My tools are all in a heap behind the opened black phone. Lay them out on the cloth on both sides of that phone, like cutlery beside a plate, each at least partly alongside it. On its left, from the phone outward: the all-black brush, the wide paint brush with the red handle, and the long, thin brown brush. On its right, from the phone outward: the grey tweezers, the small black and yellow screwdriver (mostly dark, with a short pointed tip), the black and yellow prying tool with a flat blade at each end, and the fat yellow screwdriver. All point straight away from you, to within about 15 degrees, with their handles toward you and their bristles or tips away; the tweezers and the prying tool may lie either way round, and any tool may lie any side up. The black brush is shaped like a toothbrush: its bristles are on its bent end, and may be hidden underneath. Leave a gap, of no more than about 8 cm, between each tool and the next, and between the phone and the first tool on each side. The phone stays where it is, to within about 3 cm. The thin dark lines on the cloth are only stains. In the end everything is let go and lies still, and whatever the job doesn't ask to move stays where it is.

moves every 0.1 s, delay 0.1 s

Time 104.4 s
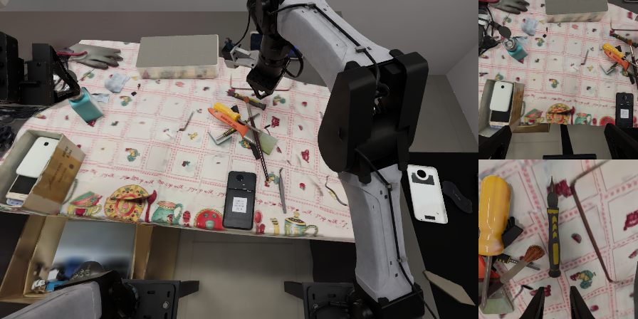C565 R516626356491599509548497588027 L436564306500588547600500500095

R499499498498499503500
R499498498498500503500
R499498499498500503500
R499499499498500503500
R499499500499500503500
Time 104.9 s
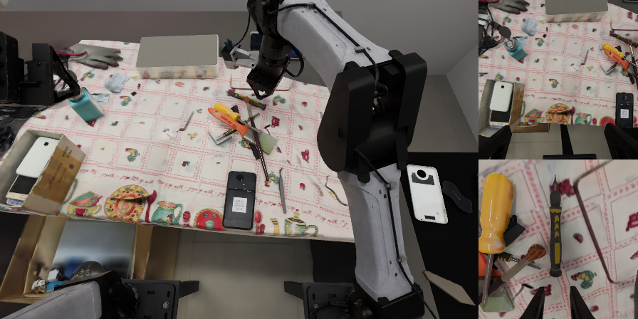C565 R516625356490599508547498588027 L436564306500588547600500500095

hold
hold
hold
hold
hold
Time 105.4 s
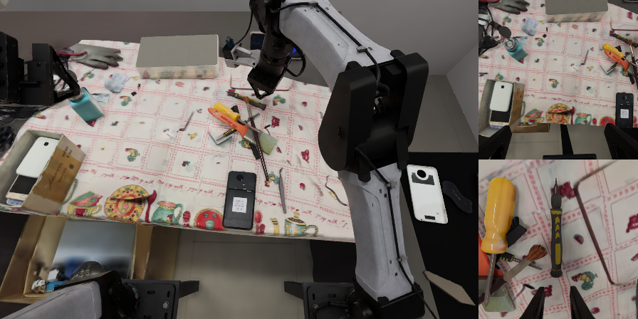C565 R516625356488599507547500588027 L436564306500588547600500500095

hold
R500510501499500499500
R500519502498500499500
R500519502
R499521503498500499500
R499519503
R499518504499501499500
